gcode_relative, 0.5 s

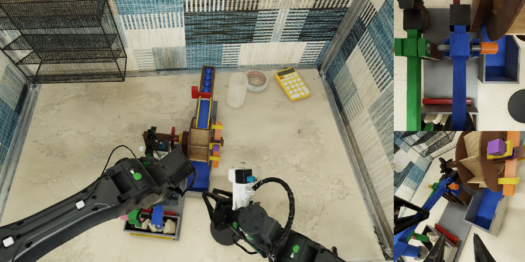R 211 -87 149, 71 57 -41, 28 -77 -58, 35. L 234 38 139, 29 -5 -95, -16 -99 0, 14. Camera 19 -46 827, 49 -2 -87, -5 -100 -1

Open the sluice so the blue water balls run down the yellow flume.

T1 G91 G1 X0.0 Y0.0 Z0.0 A0.0 B0.0 C0.0 S35.4
T2 G91 G1 X-0.1 Y-0.5 Z-0.1 A0.0 B0.0 C0.0 S0.0
